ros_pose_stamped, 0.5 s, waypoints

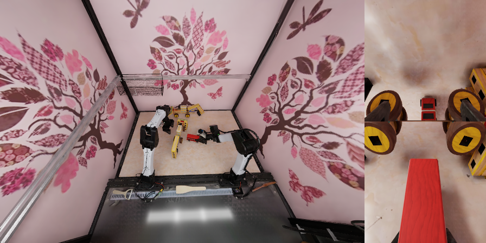R 343 -78 44, 21 85 -49, 97 -24 0, 36. L 402 160 109, -8 -24 -97, 96 -30 0, 72. Camera -140 80 871, 64 -3 -77, -4 -100 0
right_pose: {position: {x: 0.3428, y: -0.0778, z: 0.0442}, orientation: {x: -0.678, y: -0.532, z: -0.401, w: 0.311}}
right_gripper: {position: 0.0359}
left_pose: {position: {x: 0.4022, y: 0.1603, z: 0.1094}, orientation: {x: 0.798, y: 0.589, z: -0.102, w: 0.074}}
left_gripper: {position: 0.0724}

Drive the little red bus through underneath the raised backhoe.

right_pose: {position: {x: 0.3365, y: -0.0852, z: 0.0404}, orientation: {x: -0.687, y: -0.528, z: -0.396, w: 0.304}}
right_gripper: {position: 0.0000}
left_pose: {position: {x: 0.4023, y: 0.1600, z: 0.1096}, orientation: {x: 0.798, y: 0.589, z: -0.102, w: 0.073}}
